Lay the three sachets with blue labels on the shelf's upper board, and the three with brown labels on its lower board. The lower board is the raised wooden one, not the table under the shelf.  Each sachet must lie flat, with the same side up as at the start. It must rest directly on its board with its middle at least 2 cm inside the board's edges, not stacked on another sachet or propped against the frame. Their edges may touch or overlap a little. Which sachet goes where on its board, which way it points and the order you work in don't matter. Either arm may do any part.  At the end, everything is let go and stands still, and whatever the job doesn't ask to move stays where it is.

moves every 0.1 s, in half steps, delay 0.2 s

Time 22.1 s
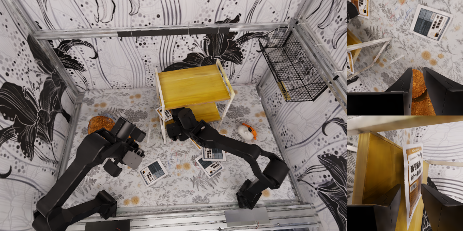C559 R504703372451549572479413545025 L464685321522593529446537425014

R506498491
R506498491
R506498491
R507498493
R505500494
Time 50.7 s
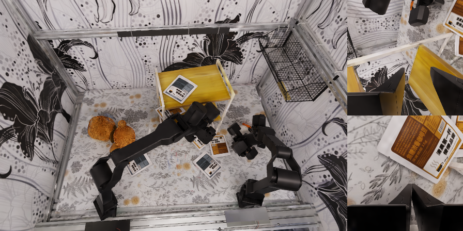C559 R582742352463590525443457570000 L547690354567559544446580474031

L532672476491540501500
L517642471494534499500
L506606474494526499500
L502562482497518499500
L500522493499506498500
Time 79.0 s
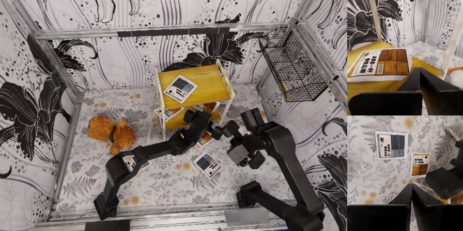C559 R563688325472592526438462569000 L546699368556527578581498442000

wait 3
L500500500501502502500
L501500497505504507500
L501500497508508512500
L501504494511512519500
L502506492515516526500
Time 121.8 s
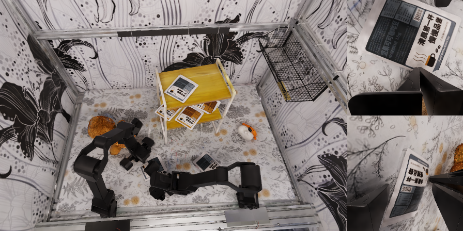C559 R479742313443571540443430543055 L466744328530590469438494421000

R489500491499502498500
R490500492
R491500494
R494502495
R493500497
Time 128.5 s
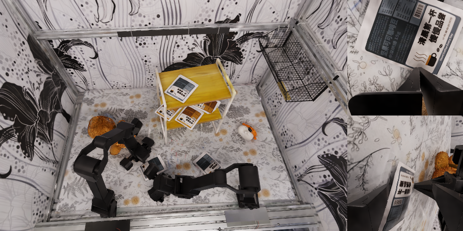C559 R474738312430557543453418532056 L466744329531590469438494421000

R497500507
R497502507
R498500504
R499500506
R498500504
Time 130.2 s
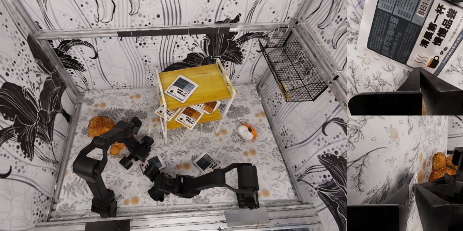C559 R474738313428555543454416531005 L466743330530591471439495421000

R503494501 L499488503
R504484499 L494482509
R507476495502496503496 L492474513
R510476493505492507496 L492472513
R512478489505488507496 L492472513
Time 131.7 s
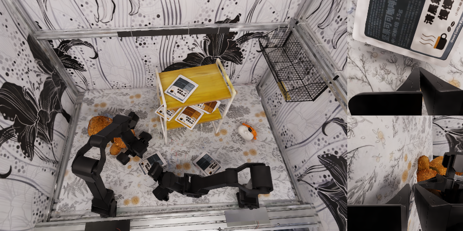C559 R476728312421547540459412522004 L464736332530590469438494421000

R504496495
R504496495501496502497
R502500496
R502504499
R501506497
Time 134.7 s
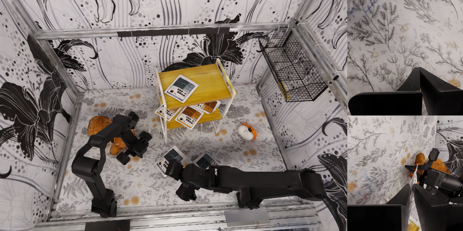C559 R502701305429562532438423512004 L464736332530590469438494421000

R522490497
R509496499
hold
hold
hold
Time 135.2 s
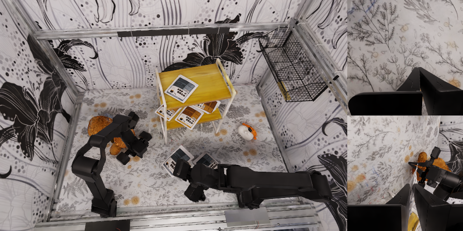C559 R507698305430564531436424511004 L464736332530590469438494421000

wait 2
R499490506
R495468518499506503497
R495442535502512506497
R499418552503518508497
R505396564505524511497
R514384573505526514497
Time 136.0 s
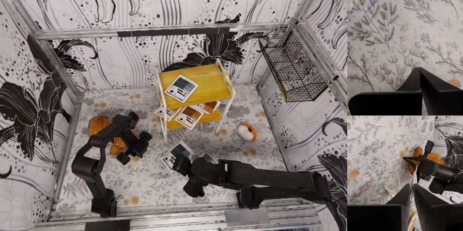C559 R507688311430561537440422515004 L464736332530590469438494421000

R524378573506528513497
R534378574506528513497
R540386565505526511497
R546400556507524510497
R542418544506520508497
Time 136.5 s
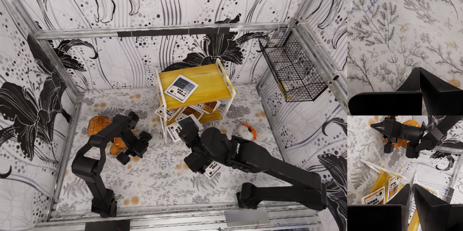C559 R514658329435551556454415524004 L464736332530590469438494421000

R534438532505516507497
R522464519502510503497
R509486506
hold
hold
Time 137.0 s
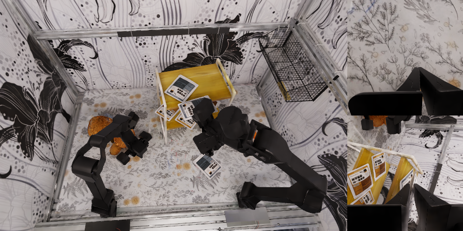C559 R521644336439546565461412526004 L464736332530590469438494421000

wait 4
R498500508
R495500528499502498497
R487502555497504495497
R487504584494504492497
R494508608494504492497
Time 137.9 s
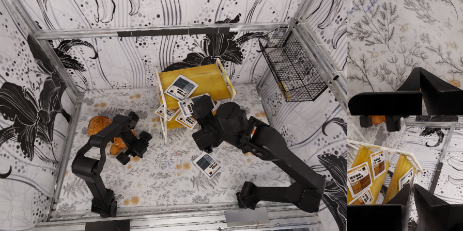C559 R521644340440547565460412527003 L464736332530590469438494421000

R505512628494504495497
R520518639494506495497
R536520640493504497497
R550524633494504499497
R555522615
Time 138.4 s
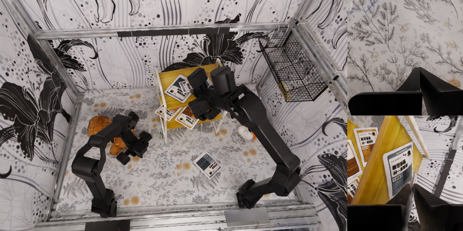C559 R523648370446554565457416534003 L464736332530590469438494421000

R548520588498502501497
R532512553
R511504519
hold
hold
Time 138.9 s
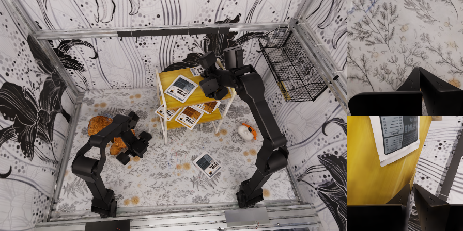C559 R534653392447555564459417538003 L464736332530590469438494421000

hold
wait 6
R499512503492502496528
R495520503486502490528
R496524505483500490523
R498522504486500490500
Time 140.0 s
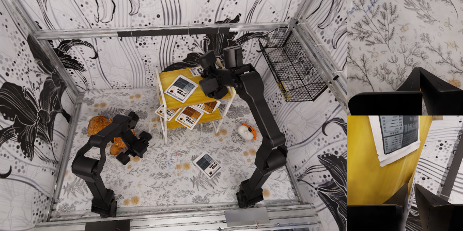C559 R533655392449560562456420541030 L464736332530590469438494421000

R502512496494500495500
R508502490
R509500489
R509498489
R508500490
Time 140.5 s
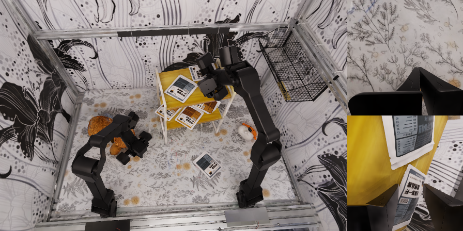C559 R534658391452565558453425546031 L464736332530590469438494421000

R508500490
R506502491
R506500491
R505500494
R504500495
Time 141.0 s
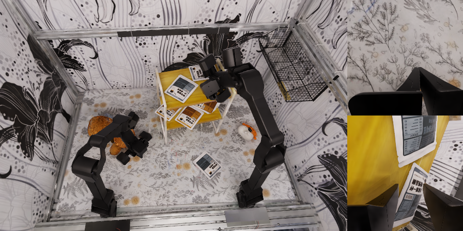C559 R536658389452565558453425546031 L464736332530590469438494421000

R508492490
R511484485
R510486486
R503492493
R500498500
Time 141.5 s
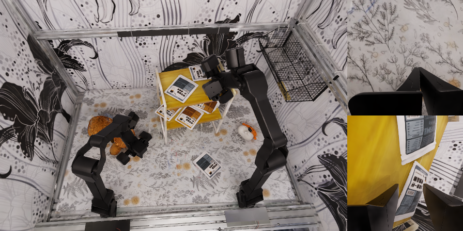C559 R538655386452565559453424546031 L464736332530590469438494421000

hold
hold
hold
R512498479
R535498437497500499500
R550500403494500499500
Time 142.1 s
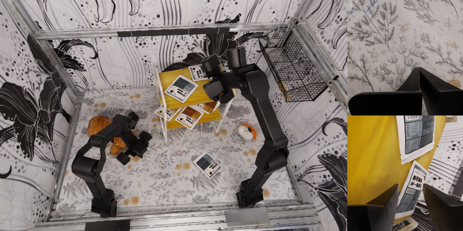C559 R539656385452566558453425546031 L464736332530590469438494421000

R542504413
R519504458
R505502489
hold
hold
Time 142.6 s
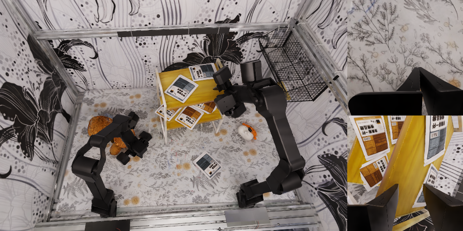C559 R546655370452567557453426548031 L464736332530590469438494421000

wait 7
R503508491496502498500
R512532458488502494500
R528562417478502489500
R540586385470500482500
R548600365465498478500
R553606359464498476500
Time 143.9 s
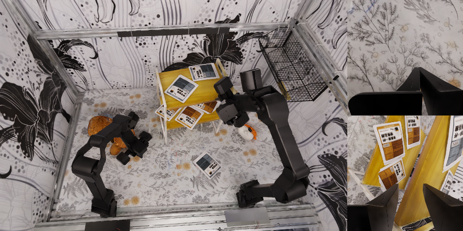C559 R551666355458577548448436557031 L464736332530590469438494421000

R554600371467498477500
R547580395475498481500
R530550434485500489500
R512520472494500495500
R503504493
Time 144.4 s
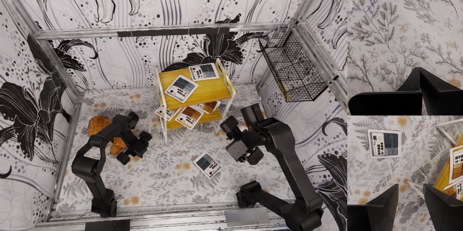C559 R562686327471592527438460568031 L464736332530590469438494421000

hold
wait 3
L504500499508504502500
L520502494523516506500
L541506489541528510500
L555500489556534510500
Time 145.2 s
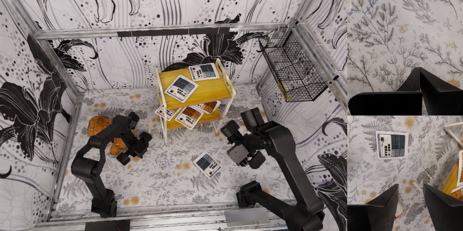C559 R563687325472593526438462568031 L464736332529591472436496423000

L559494486558532506500
L554488487550526499500
L538490491534516496500
L515496497513506498500
hold
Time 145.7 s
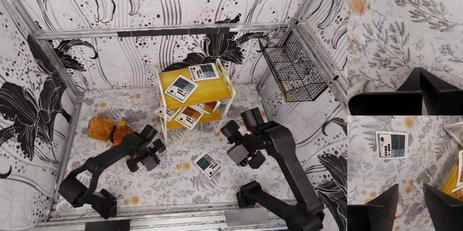C559 R563687325472592526438462568031 L479734329522597509418523447000

hold
hold
hold
L504500502503498501500
L515504507507498500500
L529506514511498498500
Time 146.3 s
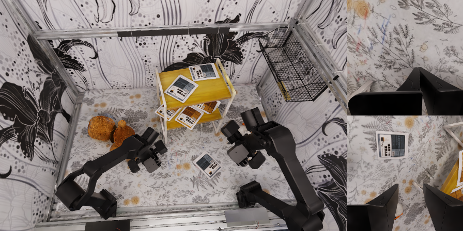C559 R563687325472593526438462568031 L479734329522597510418524448000

L547508519517498496500
L563508525522498492500
L579508523525496487500
L587506518526494485500
L599502510528494481500
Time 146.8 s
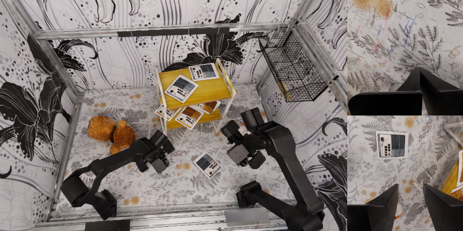C559 R563687325472593526438462568031 L490735333526594523420534450000

L605496501527494476500
L607492490524494471500
L606488478521492466500
L599486468517492464500
L589484460515494465500
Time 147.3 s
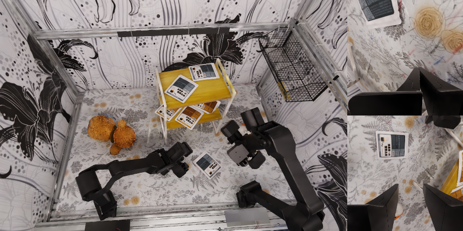C559 R563687325472593526438462568031 L518734333544577547434563458000

L577482457511496466500
L564484456507496468500
L552484462503496473500
L536490471502498482500
L519494482500498490500
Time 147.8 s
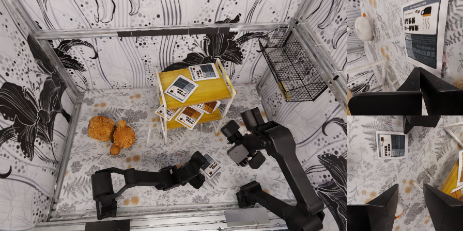C559 R563687325472593526438462568031 L536730322560558555456582462000

L507496493
L502500499
hold
hold
hold
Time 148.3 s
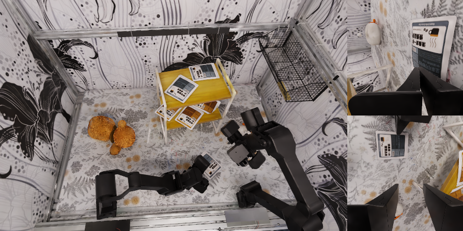C559 R563687325472592526438462568031 L538729320563555556460584462000

hold
L501506502501500497540
L502510503501500497540
L498518504500500500540
L499516503500500500540
L499510503500500500538
L501506502500500500526
L501506502500500500505
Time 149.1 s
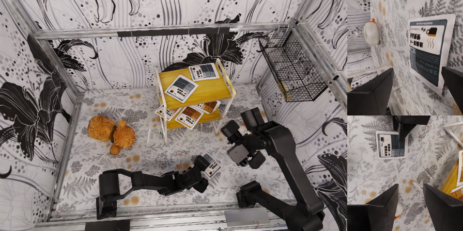C559 R563687325472592526438462568031 L539732321563554556462584462070

L504504502
L503504505
L505502507
L507500507
L507500507
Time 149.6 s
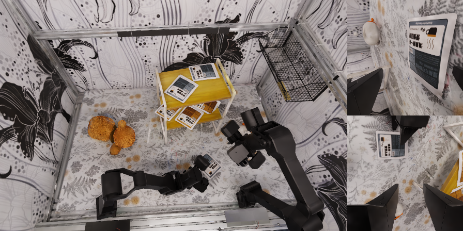C559 R563687325472593526438462568031 L539733321563553556462584462086

L506502505
L506500505
L506502505
L506502505
L507500507
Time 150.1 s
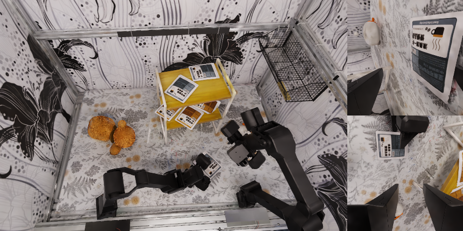C559 R563687325472593526438462568031 L541733323563553556462585462086

L506502508
L505500507
hold
hold
hold
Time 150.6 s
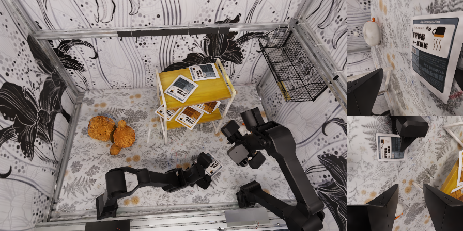C559 R563687325472593526438462568031 L543733324563553556462585462086

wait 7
L498500501501500502460
L498500501501500502460
L501500497500500500460
L501498502499500498460
L500498500500500500472
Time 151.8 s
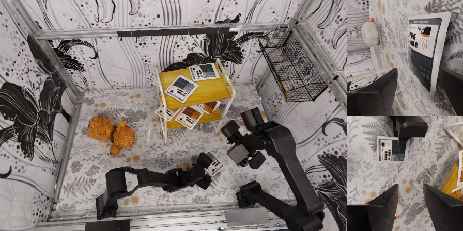C559 R563687325472593526438462568031 L543733324563554556461584462028

L502498499500500500485
hold
hold
hold
L500498500
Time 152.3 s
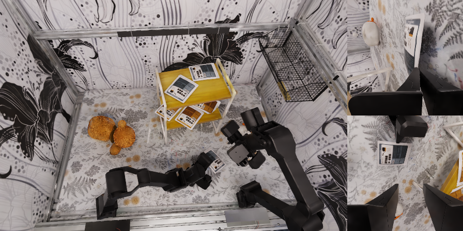C559 R563687325472593526438462568031 L543733324563554556461584462000

L500492500
L498488501
L500486500
L500476500505502494500
L500472500512506489500
L502480499512506492500
L500480500512506492500
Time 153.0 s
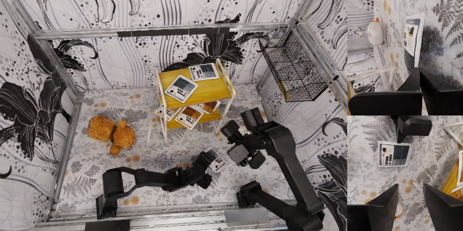C559 R563687325472593526438462568031 L543729324565551556464586464000

L499476498514506488500
L501482497510506490500
L498494501
hold
hold
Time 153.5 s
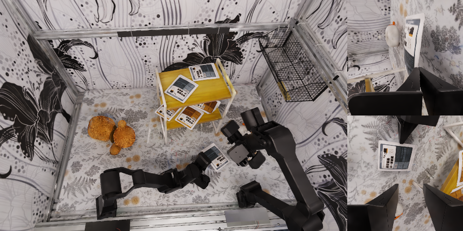C559 R563687325472593526438462568031 L543724324571540558469592475000

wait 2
L500498500
L502488503
L500478507498498501500
L499464513
L499448516498496501500
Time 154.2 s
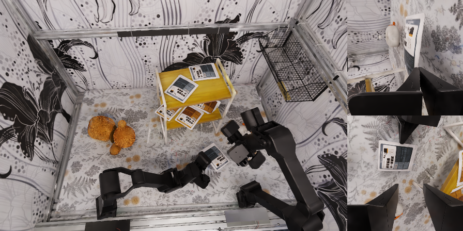C559 R563687325472593526438462568031 L543722325571540558469592474000

L497438517
L491428518498496501500
L482420520497496502500
L474412518497496502500
L467406515496496501500
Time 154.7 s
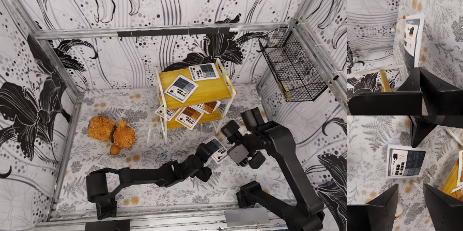C559 R563687325472593526438462568031 L541706330568542560468591472000

L456404511497494502500
L446398506497494502500
L436402503497494502500
L428406498494496502500
L421408491496496501500
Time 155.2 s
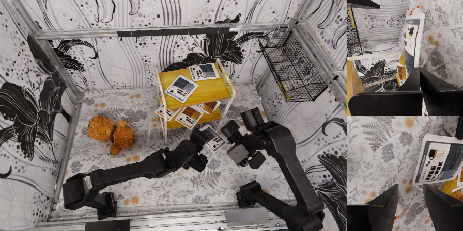C559 R563687325472593526438462568031 L530682332565545561468589467000

L417416485497496502500
L414426481497494502500
L414434477496494501500
L417442475496496501500
L424452474497496502500
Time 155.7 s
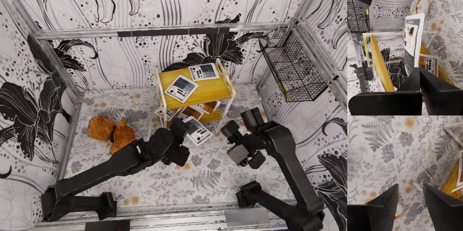C559 R563687325472593526438462568031 L510661329561548562469587463000

L434462478
L445474480
L460482484498498501500
L476490490
L489494495
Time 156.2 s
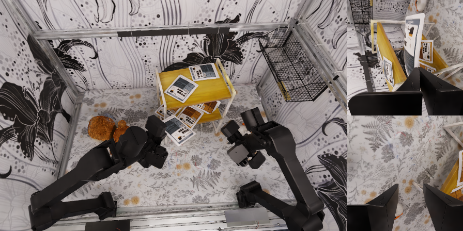C559 R563687325472593526438462568031 L495652324560550563469587460000

L496498498
hold
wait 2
L518488522503494498500
L553462570514484493500
L581448607522476490500
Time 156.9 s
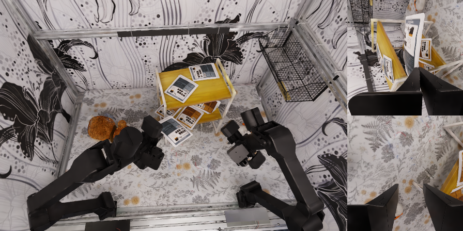C559 R563687325472593526438462568031 L494651323559550563469586460000

L570460595518478490500
L536484546508488497500
L508496509
hold
hold
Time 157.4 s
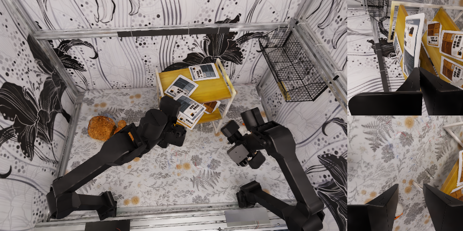C559 R563687325472593526438462568031 L506644340552539576479592466000

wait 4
L511500512499500498500
L542506539499496496500
L577516573500492493500
L602528595499490491500
L600542603497490492500
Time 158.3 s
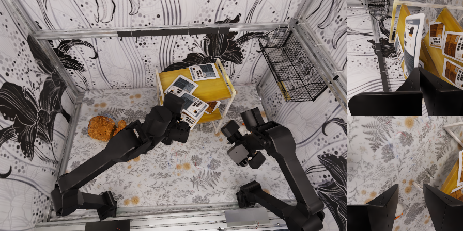C559 R563687325472593526438462568031 L512645345551539577481592466000

L584544590497490492500
L555534562498494494500
L524514525
L505502504
hold
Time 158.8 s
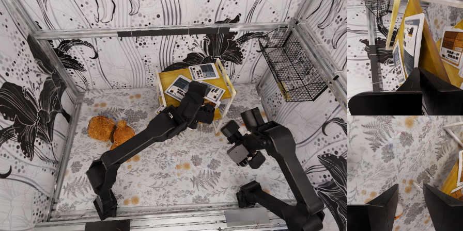C559 R563687325472593526438462568031 L530654365547537580490592463000

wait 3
L502510506493500505515
L506516508487500509515
L498510497490500507514
L489500481
L488500479
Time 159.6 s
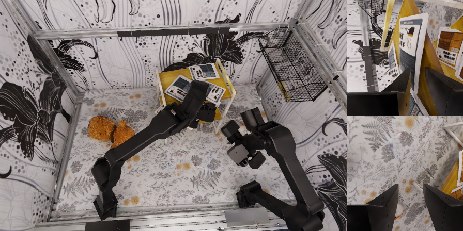C559 R563687325472593526438462568031 L531656366546543578487590458017

L488496479
L487490477
L486486476500502500500
L486488476
L487490477502502499500
